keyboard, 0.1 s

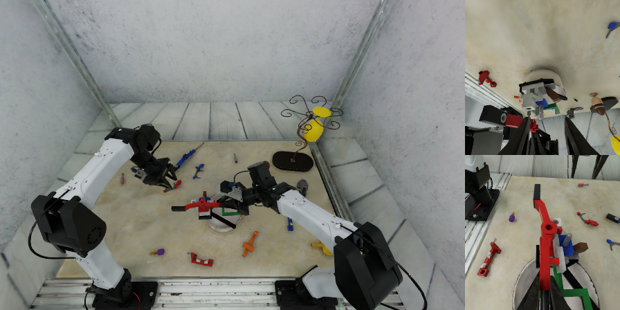R -34 615 304, -87 50 0, -2 -3 100, 11. L -229 589 375, 41 91 -5, 20 -4 98, 32. Camera 792, 0 75 66, 100 0 0

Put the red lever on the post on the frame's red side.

R> x11
